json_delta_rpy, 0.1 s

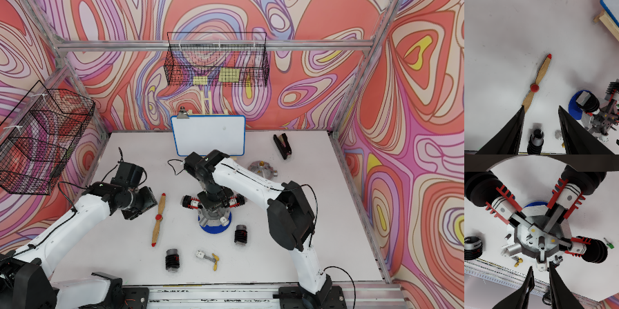R 264 -9 125, 0 -1 -100, 53 -85 1, 21. L 271 233 125, 36 -10 -93, 45 -85 27, 48. Camera -124 -58 881, 64 0 -77, -1 -100 0

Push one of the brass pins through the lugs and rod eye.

{"right": {"position": {"x": -5.3, "y": 0.1, "z": 0.1}, "rotation": {"roll": -0.7, "pitch": 0.2, "yaw": 3.9}, "grip": 0.25}}
